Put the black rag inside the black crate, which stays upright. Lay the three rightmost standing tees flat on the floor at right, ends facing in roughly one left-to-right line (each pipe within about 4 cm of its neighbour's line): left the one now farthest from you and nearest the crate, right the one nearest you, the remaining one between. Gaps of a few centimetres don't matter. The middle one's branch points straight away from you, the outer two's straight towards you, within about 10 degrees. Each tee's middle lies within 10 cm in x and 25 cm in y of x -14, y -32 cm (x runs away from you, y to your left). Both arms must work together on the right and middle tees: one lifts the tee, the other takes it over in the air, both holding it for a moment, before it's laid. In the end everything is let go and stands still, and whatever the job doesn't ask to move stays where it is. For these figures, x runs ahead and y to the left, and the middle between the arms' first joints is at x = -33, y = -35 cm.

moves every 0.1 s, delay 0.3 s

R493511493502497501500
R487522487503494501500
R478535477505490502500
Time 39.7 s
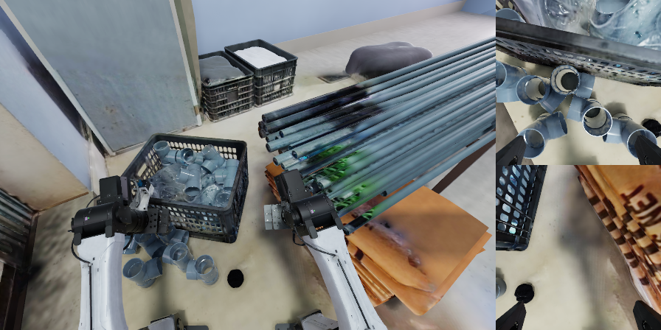C547 R524650333498588547600500503095 L421652333499590544600500503095

R473537475509488503500
R468543473512487504500
R466546474513487505500
R463549475514487506500
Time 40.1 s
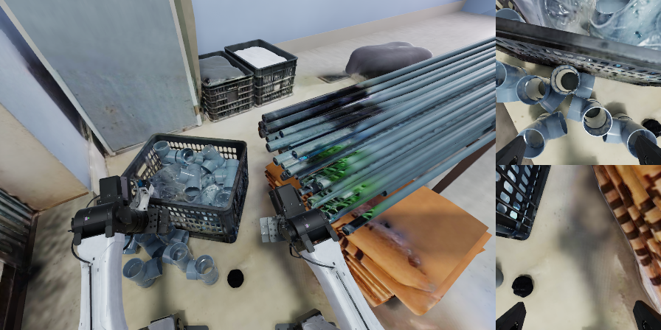C547 R520660327494589546599500512095 L421652333499590544600500503095

R462549476515488507500
R461548477515488507500
R461547478515489508500
R464542481514492509500
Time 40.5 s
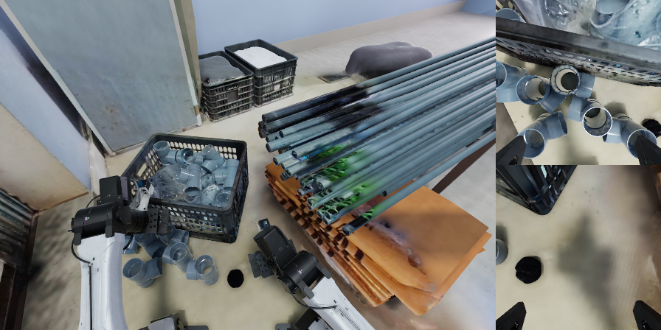C547 R509680313482585550595501533095 L421652333499590544600500503095

R466538483514493510500
R469528488513496510500
R472522491511497511500
R479508499509501509500
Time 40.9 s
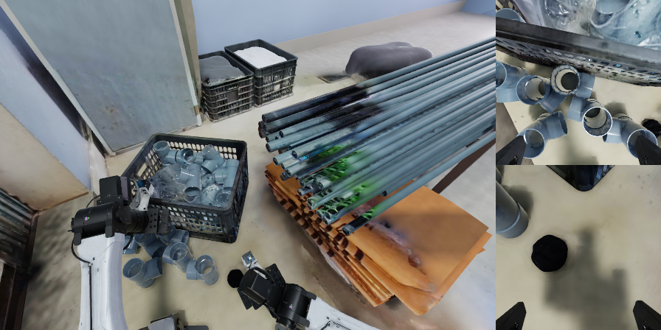C547 R498700301469580552585499552095 L421652333499590544600500503095

R488499504506503508500
R493492508505505507500
R497494506504504504500
R500497505503503502500
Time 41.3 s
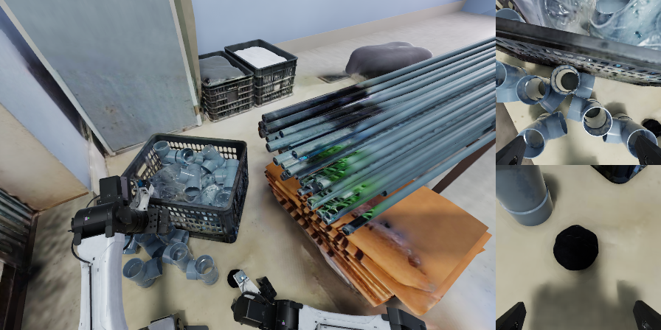C547 R491709296461574555581499559095 L421652333499590544600500503095

R501498503502502501500
R502500502
R502501501
hold
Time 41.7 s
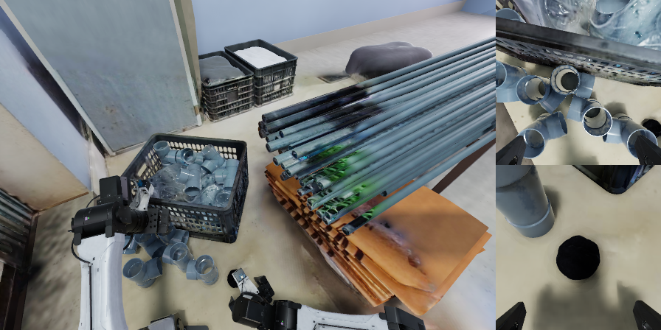C547 R489708298460571558582500557095 L421652333499590544600500503095

hold
hold
hold
hold
